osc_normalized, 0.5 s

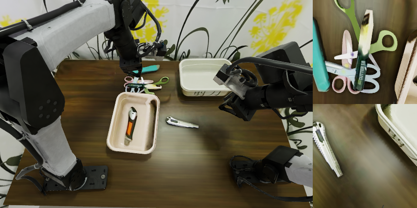R 189 -169 162, 33 34 -88, 74 -67 2, 29. L 346 106 141, 4 -19 -98, -100 -5 -3, 46. Camera -21 56 596, 44 -3 -90, -3 -100 1

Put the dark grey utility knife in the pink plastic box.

[-0.006, 0.006, 0.002, -0.003, 0.009, -0.002, 0.34, 0.086, -0.021, -0.008, 0.004, 0.020, -0.234, 0.02]
